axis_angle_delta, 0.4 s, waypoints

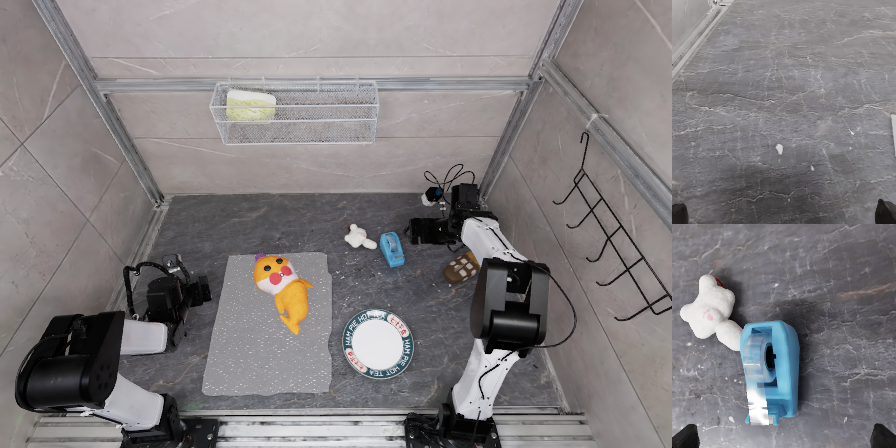R 472 -288 131, 51 38 -77, 23 -92 -30, 87. L 362 359 64, 84 23 -48, 24 -97 -5, 94. Camera -125 -56 881, 65 0 -76, 0 -100 0

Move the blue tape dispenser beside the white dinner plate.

right position: 0.1 1.8 -2.7; rotation: 0.43 0.78 0.46 11.1; gripper: 8.6
